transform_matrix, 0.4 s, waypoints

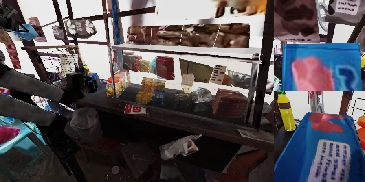R 289 -97 158, 76 61 -19, 63 -77 3, 68. L 182 393 463, 81 37 -45, 41 -91 -1, 61. Camera -56 -716 469, 71 50 -50, 58 -82 -1
right matrix: 0.128 0.631 0.765 0.289 0.149 -0.775 0.615 -0.097 0.981 0.035 -0.193 0.158; gripper: 0.068
left matrix: 0.415 0.408 0.813 0.182 0.175 -0.913 0.369 0.393 0.893 -0.011 -0.450 0.463; gripper: 0.061

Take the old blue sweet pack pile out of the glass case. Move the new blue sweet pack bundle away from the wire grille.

right matrix: 0.193 0.607 0.771 0.346 0.144 -0.794 0.590 -0.017 0.971 -0.003 -0.241 0.102; gripper: 0.027
left matrix: 0.390 0.457 0.799 0.217 0.209 -0.889 0.407 0.316 0.897 0.008 -0.443 0.480; gripper: 0.021
